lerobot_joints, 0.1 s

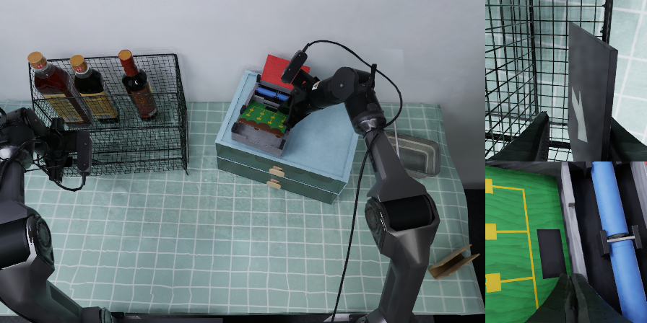R joints 9 120 -114 27 64 -56, 490 -108 200, 29 47 -83, 86 -51 2, 0. L joints 18 106 -83 -7 61 107, 386 406 138, 20 1 -98, -98 -7 -20, 25. Camera -1 1 937, 43 -1 -90, 0 -100 1
{"right_j1.pos": 9.4, "right_j2.pos": 120.0, "right_j3.pos": -114.1, "right_j4.pos": 27.0, "right_j5.pos": 64.5, "right_j6.pos": -55.6, "right_grip.pos": 0, "left_j1.pos": 17.9, "left_j2.pos": 106.0, "left_j3.pos": -83.0, "left_j4.pos": -6.8, "left_j5.pos": 61.4, "left_j6.pos": 106.5, "left_grip.pos": 25}

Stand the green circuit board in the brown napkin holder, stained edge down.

{"right_j1.pos": 8.7, "right_j2.pos": 120.2, "right_j3.pos": -114.4, "right_j4.pos": 26.3, "right_j5.pos": 63.8, "right_j6.pos": -55.1, "right_grip.pos": 0, "left_j1.pos": 11.7, "left_j2.pos": 100.3, "left_j3.pos": -84.2, "left_j4.pos": -1.5, "left_j5.pos": 66.7, "left_j6.pos": 98.6, "left_grip.pos": 26}
